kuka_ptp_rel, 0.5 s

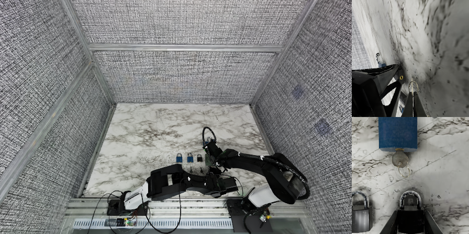R joints 39 87 38 -21 14 37, 256 -156 15, 41 1 -91, -1 -100 -1, 33. L joints -82 128 85 -24 -46 31, 187 -149 28, 75 -15 -64, -63 15 -76, 1. Camera -119 68 887, 64 -1 -77, 0 -100 1

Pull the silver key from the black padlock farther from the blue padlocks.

R: PTP_REL {A1 0.18, A2 -0.01, A3 -0.03, A4 0.15, A5 0.03, A6 0.06}
R: GRIP(54.3)
L: PTP_REL {A1 0.00, A2 -0.02, A3 0.42, A4 -1.27, A5 0.39, A6 -0.27}
L: GRIP(16.3)
